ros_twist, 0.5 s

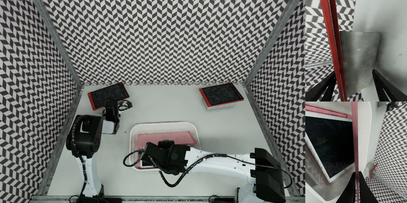R 221 8 150, 71 1 -70, 70 5 71, 6. L 526 312 64, 88 27 -39, -35 -18 -92, 76. Camera -111 49 882, 63 2 -78, 1 -100 -2

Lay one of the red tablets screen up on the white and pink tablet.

right_twist: {linear: {x: 0.000, y: 0.000, z: -0.001}, angular: {x: 0.00, y: 0.00, z: 0.01}}
right_gripper: {position: 0.000}
left_twist: {linear: {x: -0.055, y: -0.020, z: 0.024}, angular: {x: 0.00, y: 0.01, z: -0.05}}
left_gripper: {position: 0.076}
